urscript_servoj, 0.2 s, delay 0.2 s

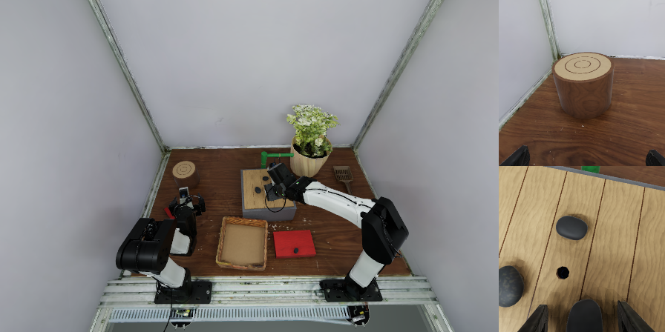R joints 40 100 74 -30 14 20, 365 -45 137, 56 16 -81, 28 -96 0, 61. L joints -3 90 9 69 -19 1, 349 339 108, 94 26 -21, 24 -97 -9, 94. Camera -121 62 873, 65 0 -76, -1 -100 -1
servoj([0.7024, 1.7440, 1.2939, -0.5223, 0.2503, 0.3468]) # right
rq_move(91) # right
servoj([-0.0534, 1.5782, 0.1527, 1.2069, -0.3234, 0.0132]) # left
rq_move(0) # left

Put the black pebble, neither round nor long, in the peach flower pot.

servoj([0.7037, 1.7337, 1.2764, -0.5228, 0.2472, 0.3454]) # right
rq_move(95) # right
